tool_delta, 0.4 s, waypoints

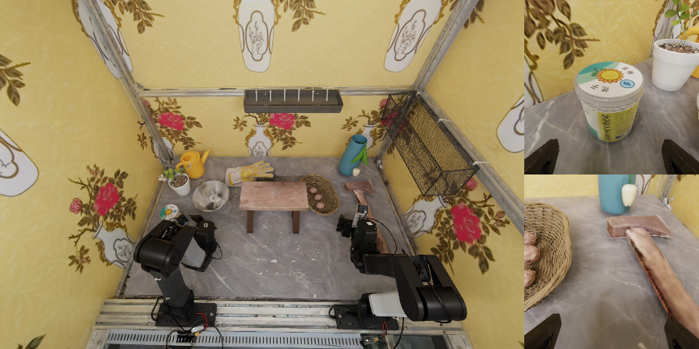R 364 830 432, 18 44 88, 98 -1 -20, 88. L -351 830 411, -76 20 62, 63 0 77, 88. Camera 890, -2 77 63, 100 2 0

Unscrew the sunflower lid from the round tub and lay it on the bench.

L506510537494503498500
